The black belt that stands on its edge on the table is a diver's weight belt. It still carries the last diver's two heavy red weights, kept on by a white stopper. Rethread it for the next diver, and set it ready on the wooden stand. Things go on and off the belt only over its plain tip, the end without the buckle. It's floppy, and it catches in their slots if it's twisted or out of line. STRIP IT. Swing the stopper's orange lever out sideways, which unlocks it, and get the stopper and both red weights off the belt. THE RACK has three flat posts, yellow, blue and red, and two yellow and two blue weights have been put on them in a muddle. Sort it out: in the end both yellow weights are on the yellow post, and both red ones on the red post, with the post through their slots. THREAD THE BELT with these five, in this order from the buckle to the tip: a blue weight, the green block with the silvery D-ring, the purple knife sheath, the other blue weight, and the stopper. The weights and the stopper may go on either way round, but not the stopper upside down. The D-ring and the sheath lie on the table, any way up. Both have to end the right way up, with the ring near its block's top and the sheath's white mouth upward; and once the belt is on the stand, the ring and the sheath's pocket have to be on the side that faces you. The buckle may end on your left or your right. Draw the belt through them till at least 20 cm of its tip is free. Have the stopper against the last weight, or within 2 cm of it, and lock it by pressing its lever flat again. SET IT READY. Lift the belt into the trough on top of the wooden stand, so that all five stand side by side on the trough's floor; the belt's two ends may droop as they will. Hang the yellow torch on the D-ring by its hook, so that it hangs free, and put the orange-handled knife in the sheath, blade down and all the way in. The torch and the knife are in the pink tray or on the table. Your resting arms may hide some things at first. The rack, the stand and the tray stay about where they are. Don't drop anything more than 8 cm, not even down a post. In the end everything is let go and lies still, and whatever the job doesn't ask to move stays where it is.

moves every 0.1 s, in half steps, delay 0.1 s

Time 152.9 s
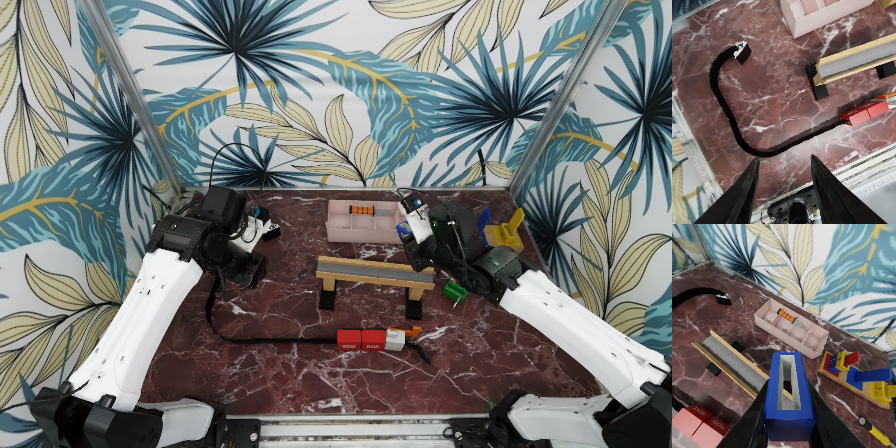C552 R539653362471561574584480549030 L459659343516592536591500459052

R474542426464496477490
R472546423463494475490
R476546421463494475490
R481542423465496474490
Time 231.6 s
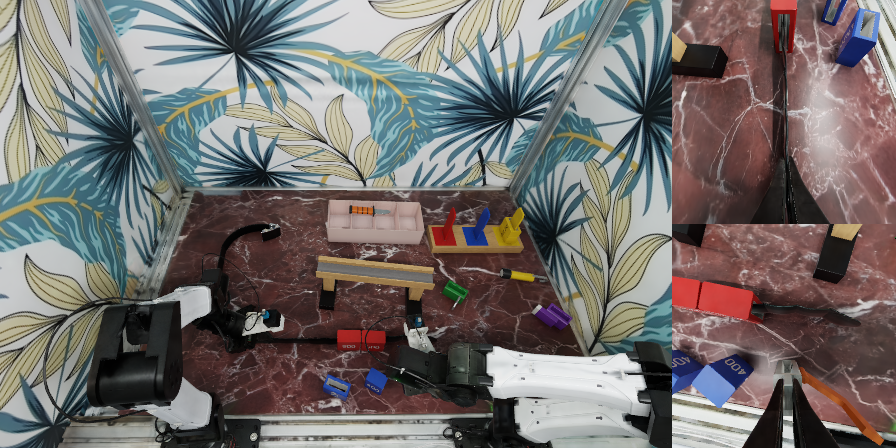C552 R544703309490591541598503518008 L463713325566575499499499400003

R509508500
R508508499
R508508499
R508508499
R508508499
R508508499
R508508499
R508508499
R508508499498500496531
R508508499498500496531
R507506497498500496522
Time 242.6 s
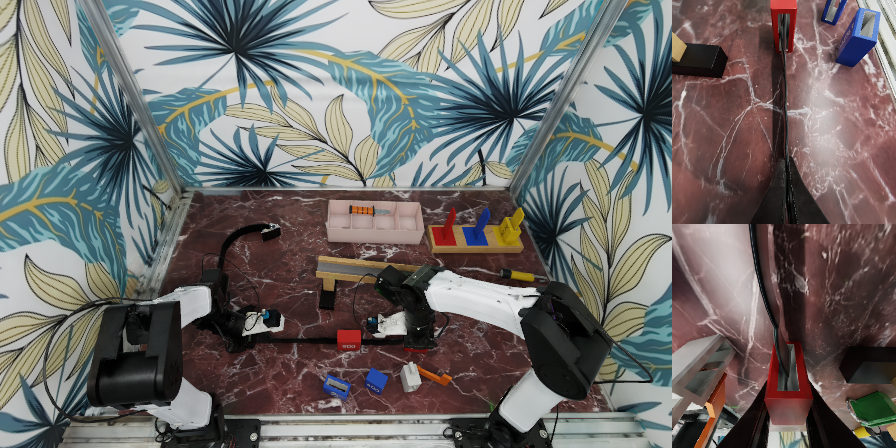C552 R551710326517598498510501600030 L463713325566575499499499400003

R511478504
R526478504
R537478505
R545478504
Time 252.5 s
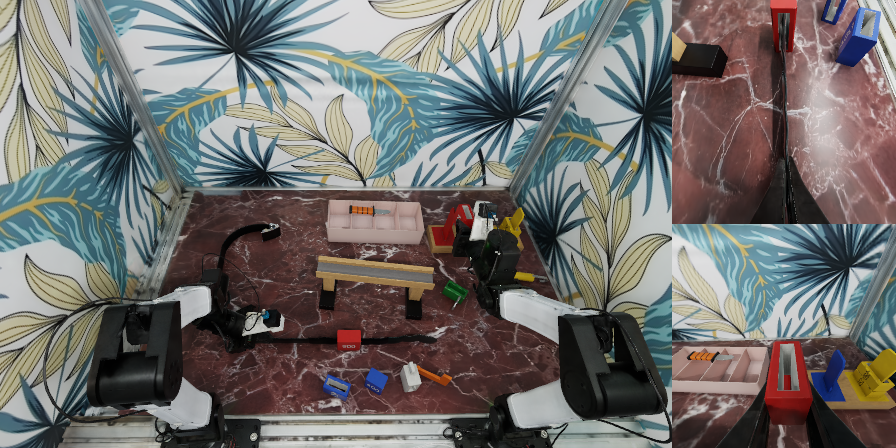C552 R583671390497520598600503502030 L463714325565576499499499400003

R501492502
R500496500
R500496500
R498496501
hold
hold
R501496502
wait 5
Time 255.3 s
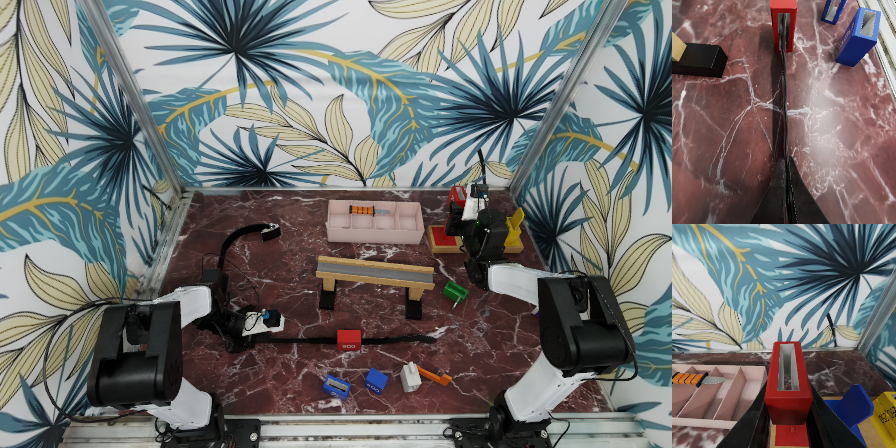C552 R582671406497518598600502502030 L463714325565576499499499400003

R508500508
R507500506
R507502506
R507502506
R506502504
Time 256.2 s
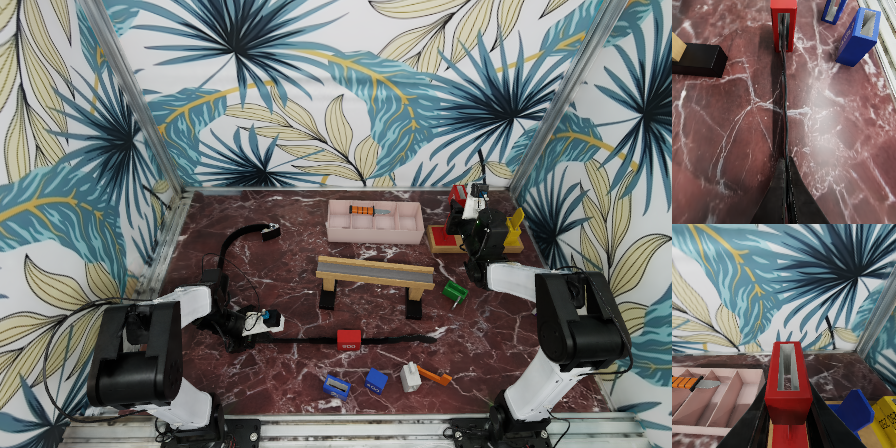C552 R583670407498515599600502502030 L463714325565576499499499400003

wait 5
R502516499
R504530498497502499490
R504544498
R502552495
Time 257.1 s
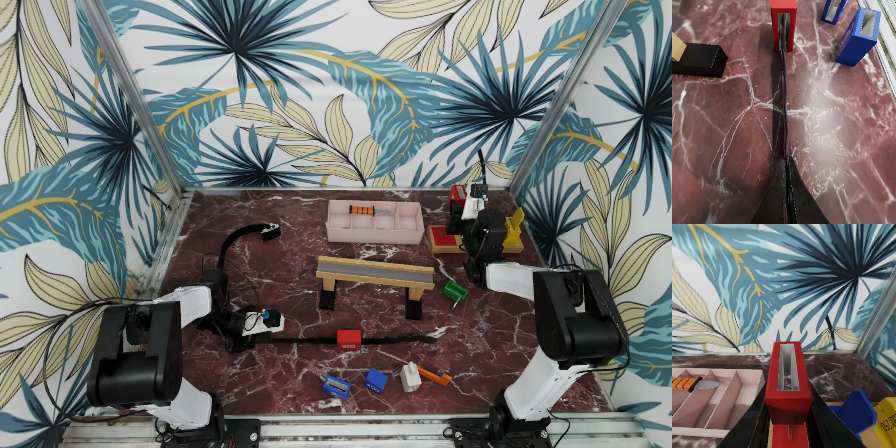C552 R583672408498515599600502502030 L463714325565576499499499400003

R501558493
R501564488
R501574487
R501588487
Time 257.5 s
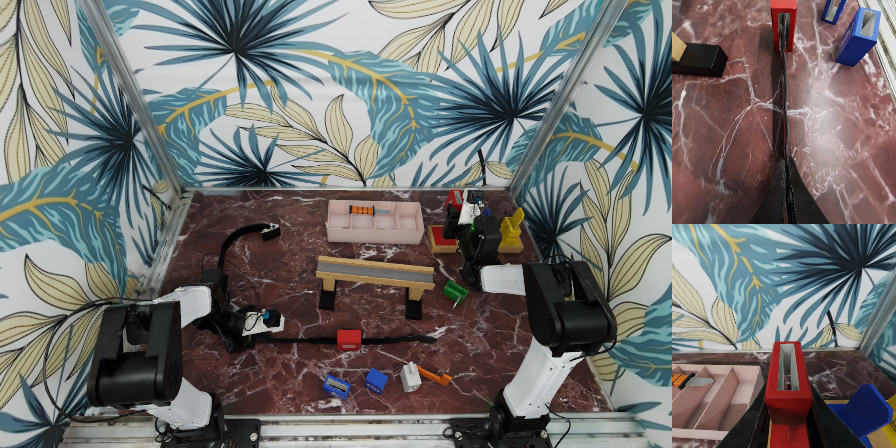C552 R583677409498513599600501502030 L463714325565576499499499400003

R499614487488500499490
R499636483481500497490
R500638480472500497490
R499642478468500497490
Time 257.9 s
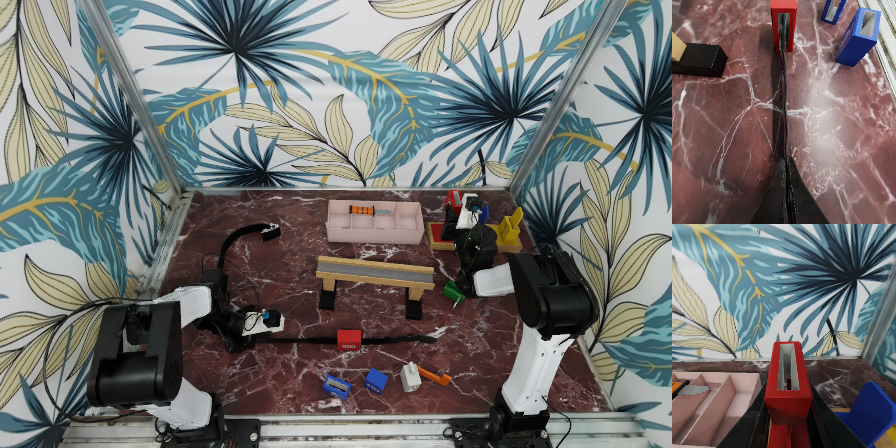C552 R583685410499506600600501501030 L463714325565576499499499400003

R499604478478500499490
R498566481489500500490
R498548481
R498536481
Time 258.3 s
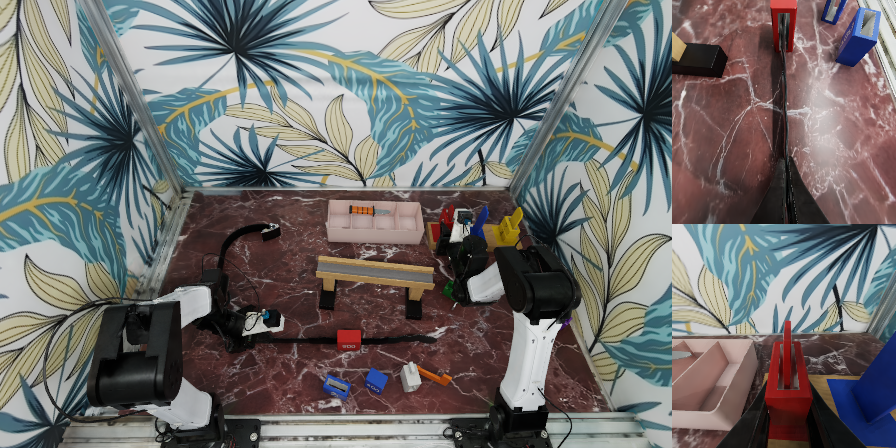C552 R583698409499515599600501501030 L463714325565576499499499400003

R498532481
R498532481
R498536481
R498538481
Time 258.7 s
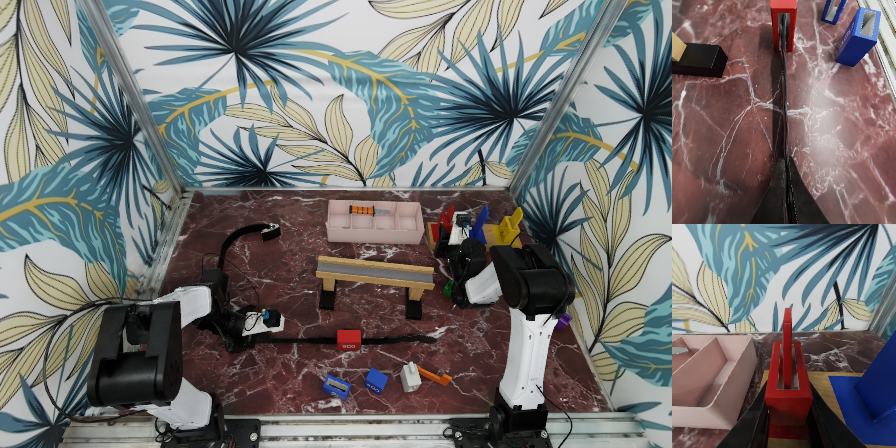C552 R583699409499513599600501501030 L463714325565576499499499400003

R498544481491500500490
R498544481489500500490
R498544481489500500490
R498542481487500499490
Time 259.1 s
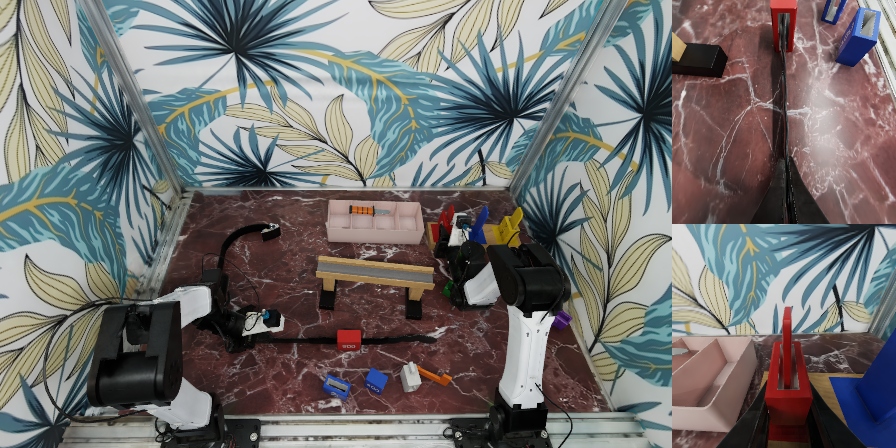C552 R583699409499510599600501501030 L463714325565576499499499400003

R498542481487500499490
R498544481485500500490
R498542481485500500490
R498542481485500500490
R501542482487500499490
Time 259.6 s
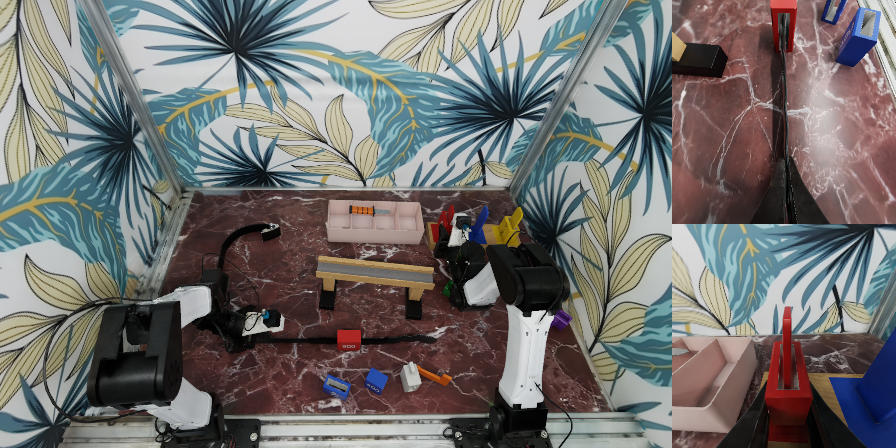C552 R583700409499510599600501501030 L463714325565576499499499400003

R502538484487500499490
R502534486488500499490
R500524489491500500490
R499518494493500499490
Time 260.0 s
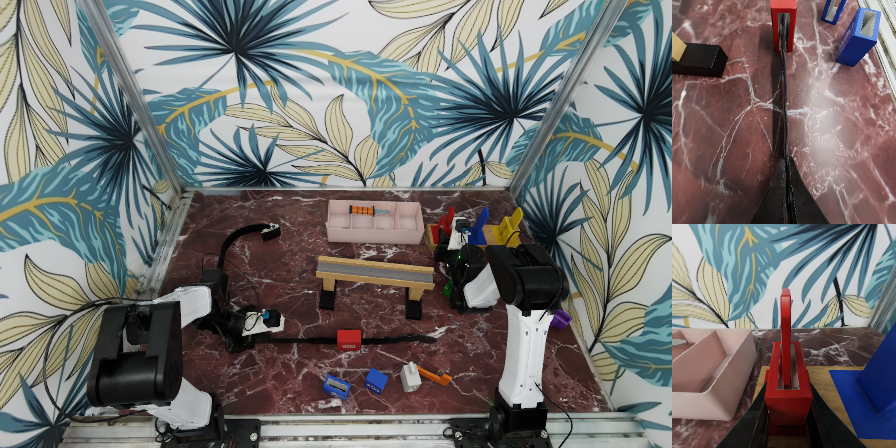C552 R583703407499513599600501501030 L463714325565576499499499400003

R500514496
R501510497
R500506500
R500506500
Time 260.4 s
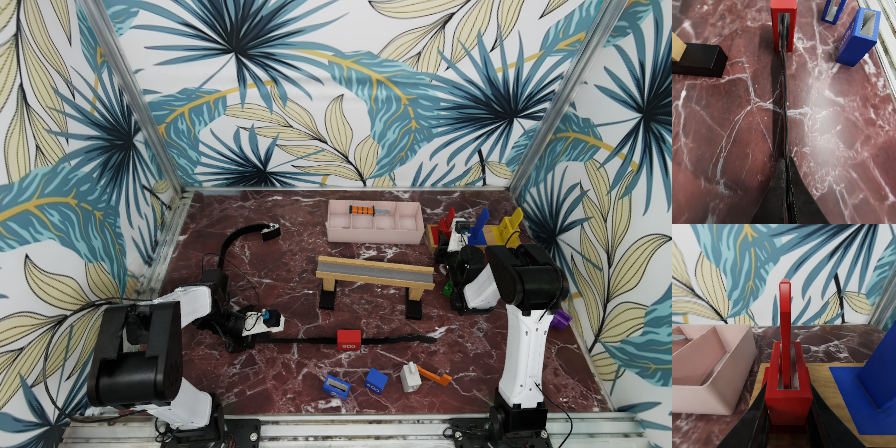C552 R583704407499515599600501501030 L463714325565576499499499400003

R502506499
R502506499
R500506500
R500504500
R500506500
R502506499
R500504500
R500504500
R500504500
R502504499498500501524
R502504499498500501524
R500504500498500501521
R497504499
R497504499
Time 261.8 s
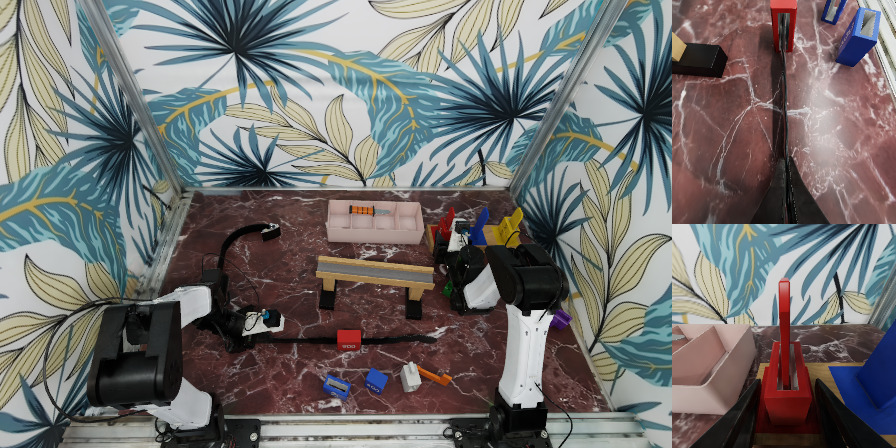C552 R583704407499515599600501501052 L463714325565576499499499400003

R500504500
R501486478
R500468456
R488434442494496496500
R480400445494490492500
R467388455490486487500
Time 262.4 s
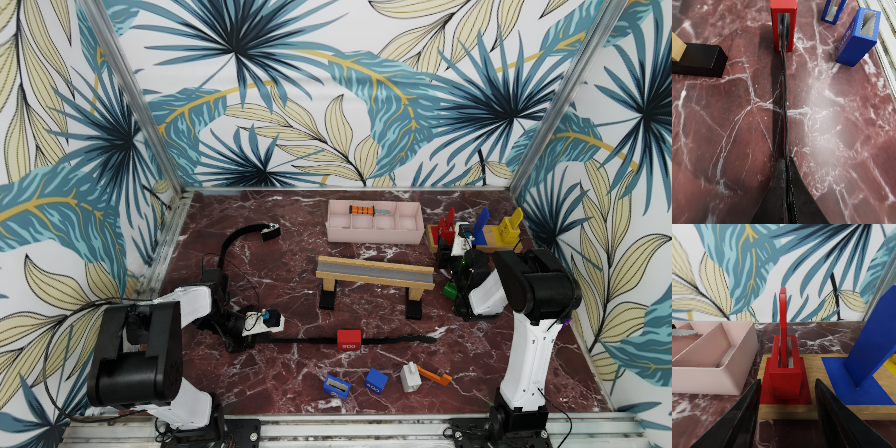C552 R583695399498516599600500502052 L463714325565576499499499400003

R460404459481482482500
R455436458468480477500
R455456457461478476500
R449464455457476473500
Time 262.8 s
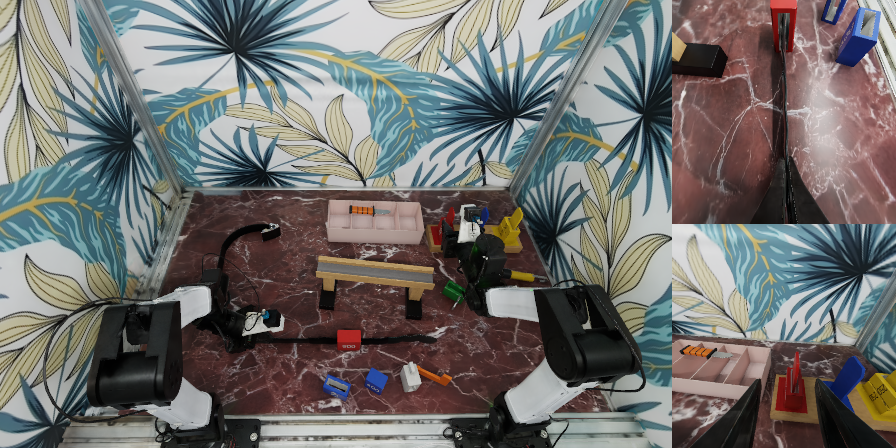C552 R577674393493519598599492509052 L463714325565576499499499400003

R444466448457472471500
R436494439454470466500
R433516433453468464500
R431538428450466461500
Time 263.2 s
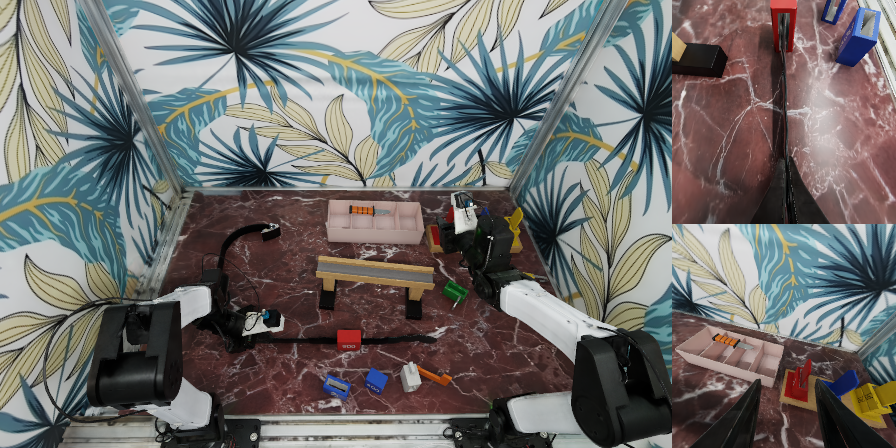C552 R568664386483533593595481524052 L463714325565576499499499400003

R436540425452468460500
R439528426456468460500
R443518425460468463500
R445514426462470462500
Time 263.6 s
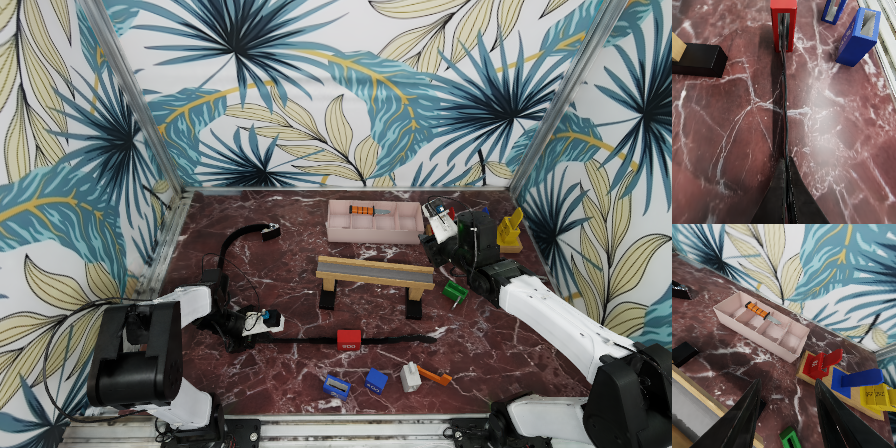C552 R557668377476553581586473543052 L463714325565576499499499400003

R447514425463470462500
R449516424463470462500
R452524425461470460500
R454528424458472459500
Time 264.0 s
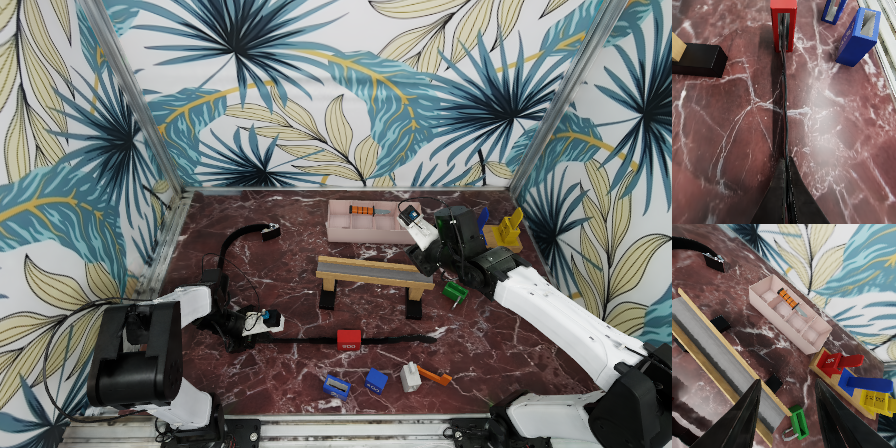C552 R546666367473568568572468561052 L463714325565576499499499400003

R454528424457472458500
R455524422460472459500
R457524423460472459500
R460524419460472459500
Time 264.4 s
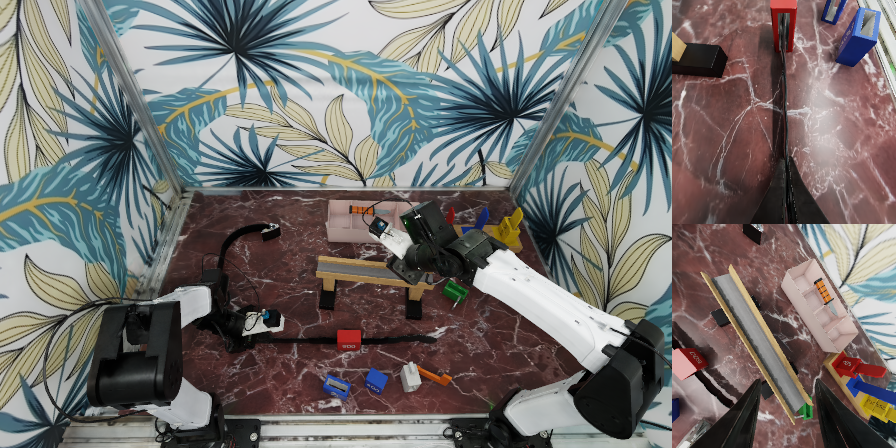C552 R535668358476582552555468577052 L463714325565576499499499400003

R463522420461472456500
R464520418461470456500
R466518419461470456500
R469530420461472456500
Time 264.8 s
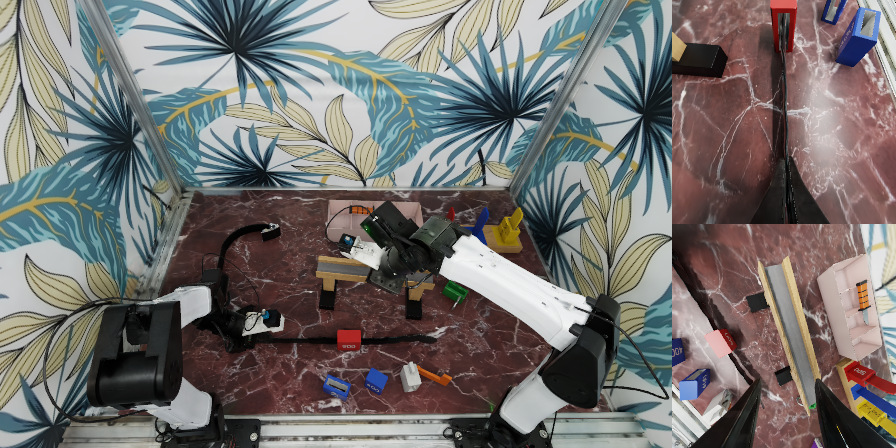C552 R524669348483592535537473589052 L463714325565576499499499400003

R471540419461472456500
R491540434467480464500
R498552442471482469500
R500562450475484472500
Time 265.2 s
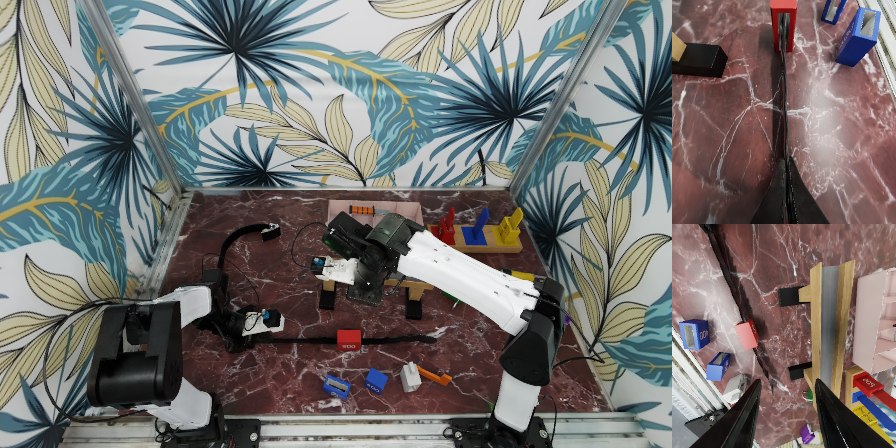C552 R516673339495598521521481596052 L463714325565576499499499400003

R489576450475484474500
R490566457478486479500
R488570457478486479500
R489568461479486481500
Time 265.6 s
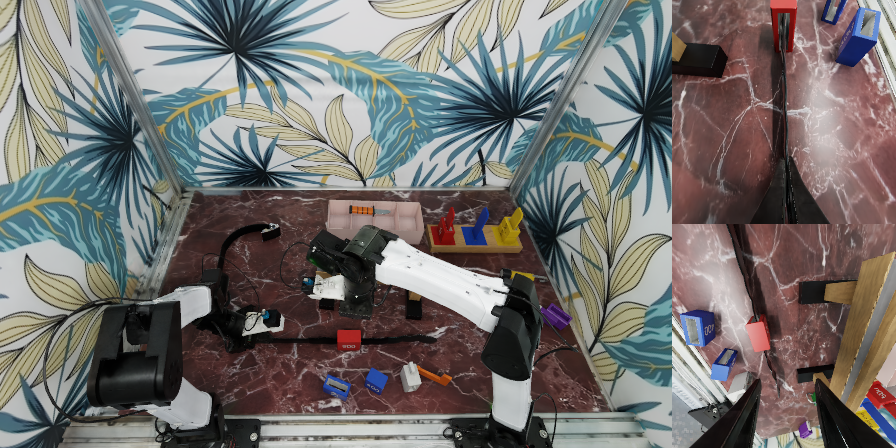C552 R513683334504599513512487598052 L463714325565576499499499400003

R488574462479486481500
R489572461479488483500
R496552467483490486500
R500542470485492487500
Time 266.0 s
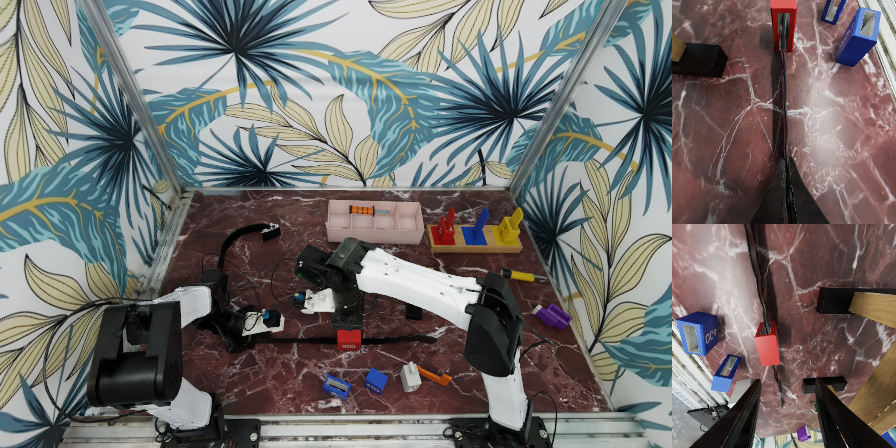C552 R509692332508599508507491599052 L463714325565576499499499400003

R502538471485492487500
R503538472485492485500
R506538473485494485500
R507534475485494487500
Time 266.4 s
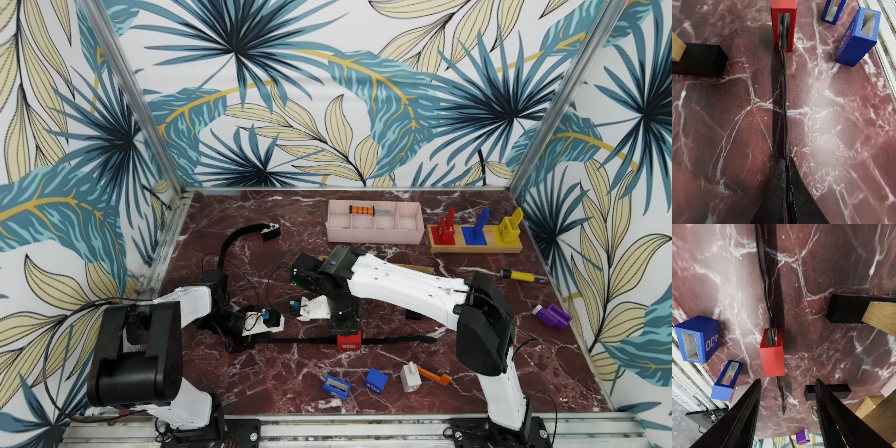C552 R507695330510599507504493600052 L463714325565576499499499400003

R505526476486494489500
R502524475487494490500
R502526475486494489500
R505522476487494490500
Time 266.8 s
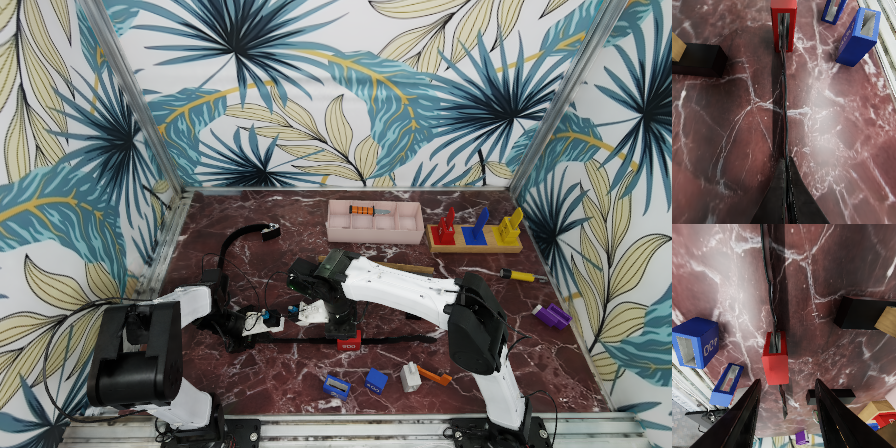C552 R507699329512599505502495600052 L463714325565576499499499400003

R506516480489496490500
R507510482490496491500
R508508483490498491500
R510508483490498491500
R510508483490498491500
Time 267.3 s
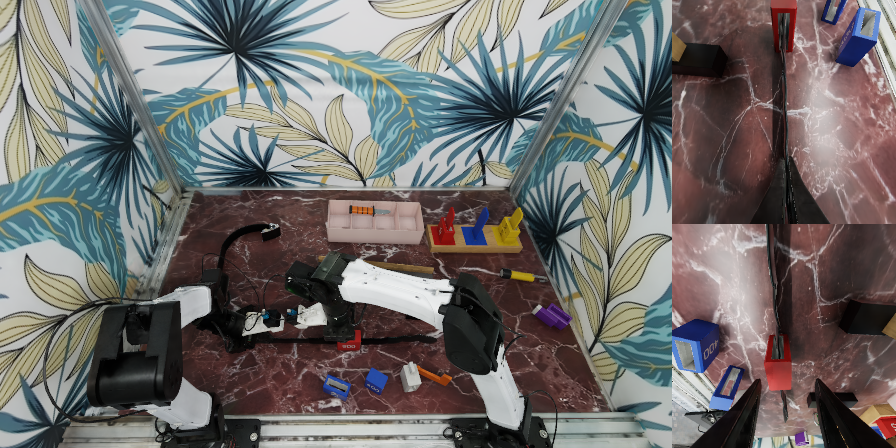C552 R506700329513599504502496600052 L463714325565576499499499400003

R511506484492498491500
R510502487493498494500
R508500492
R507498495
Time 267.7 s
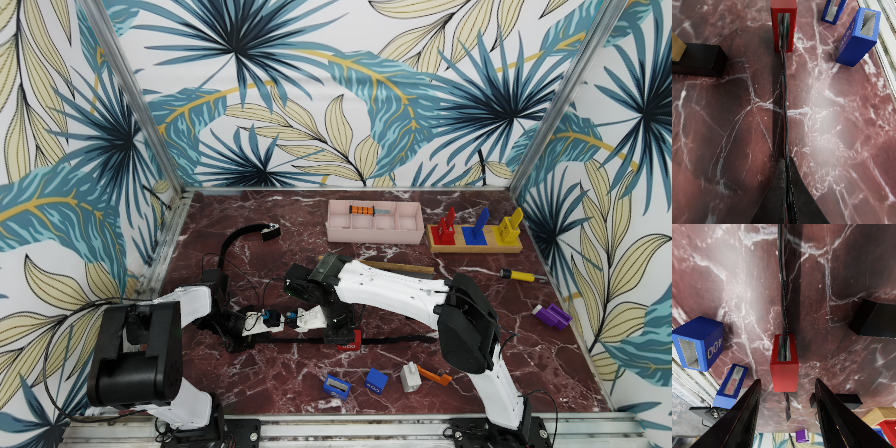C552 R507701327516599500501500600052 L463714325565576499499499400003

R504498498
hold
hold
hold
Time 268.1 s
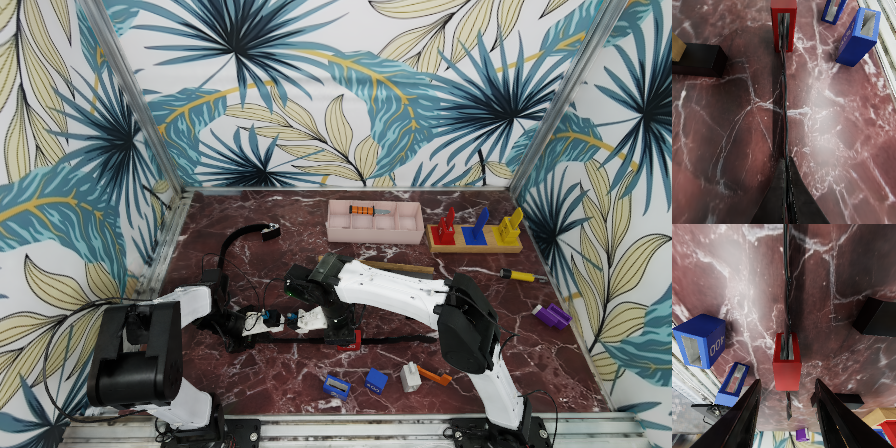C552 R507701326516599499500500600052 L463714325565576499499499400003

hold
R500484500
R498474501
R496466502
R493470503
R498488501
R502504499
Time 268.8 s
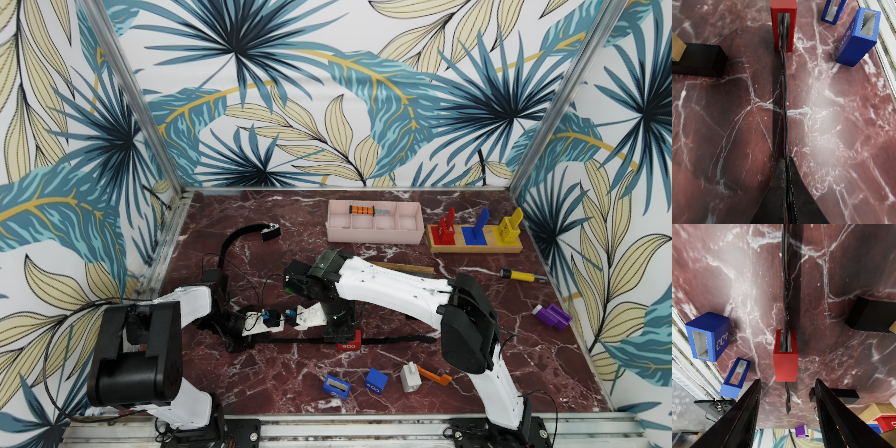C552 R507698327516599500500500600052 L463714325565576499499499400003

R502512499
R504518498
R502522499
R499518503
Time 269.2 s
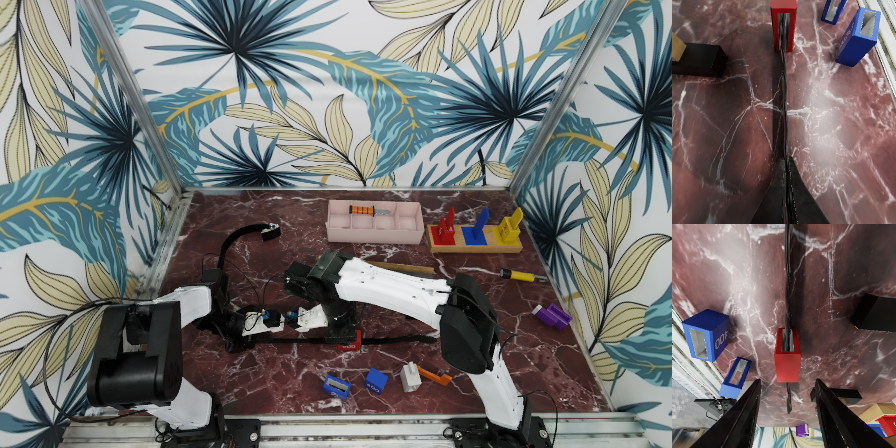C552 R508699326517598499500501600052 L463714325565576499499499400003

R493510505
R493504505
R493502505
R495502504
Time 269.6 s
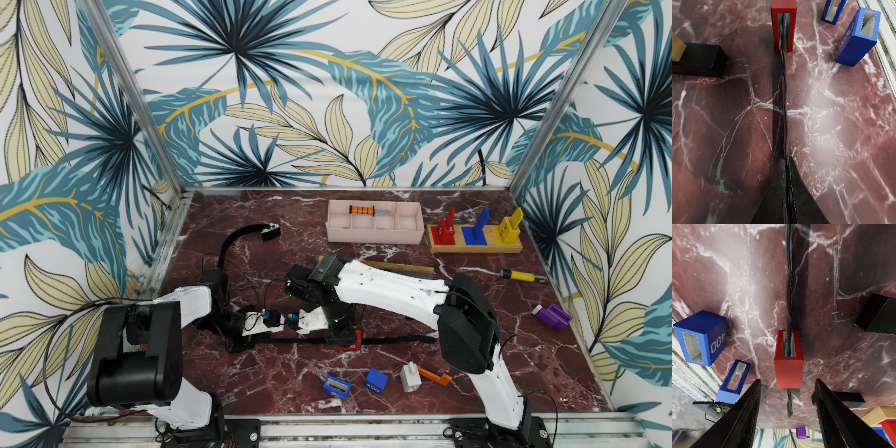C552 R508701326517598499500501600052 L463714325565576499499499400003

R495500504
R497500503
R497500503501500502460
R499500503501500502460
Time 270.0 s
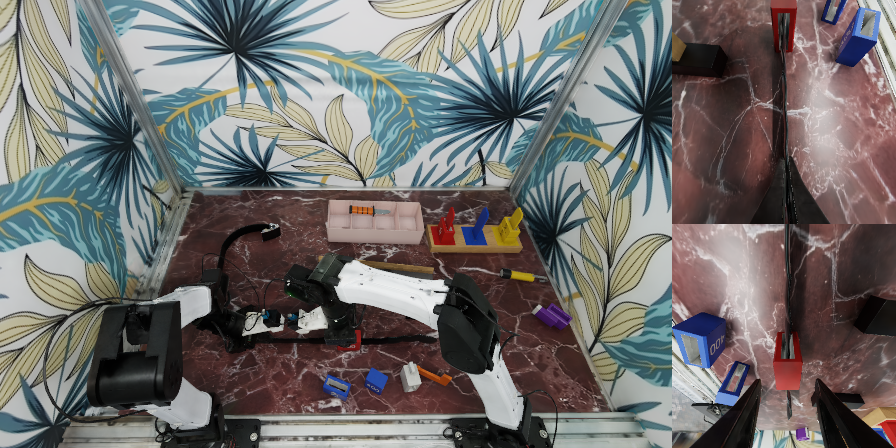C552 R507701326517599499500501600043 L463714325565576499499499400003

R499498503501500502466
R500498500500500500487
hold
R500496500
